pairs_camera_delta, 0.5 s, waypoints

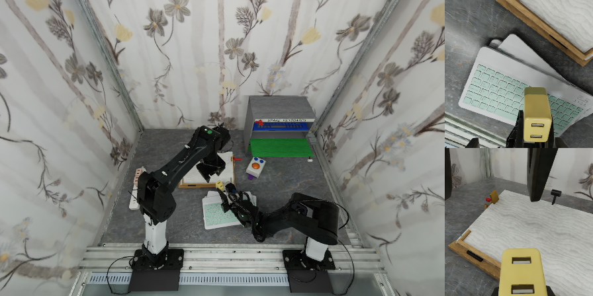R -2 184 815, -57 -55 61, 82 -45 35, 27. L -42 124 776, 3 66 75, 81 -46 38, 50. Camera 878, 2 -63 -78

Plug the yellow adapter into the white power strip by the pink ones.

R: position x=-15 y=+6 z=-6 rotation rx=+0.6 ry=-1.3 rz=+1.6 grip=-5 | L: position x=+0 y=+0 z=+1 rotation rx=-0.1 ry=+0.2 rz=+0.3
